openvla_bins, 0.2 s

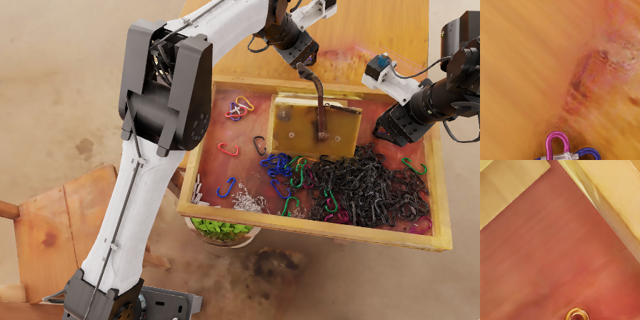R 288 -71 598, -15 15 98, 74 -64 21, 61. L 143 -241 693, 55 8 83, 49 77 -40, 59. Camera 558, -8 -40 -91

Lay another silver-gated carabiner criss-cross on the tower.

128 128 128 128 128 128 167 127 120 114 131 132 122 160
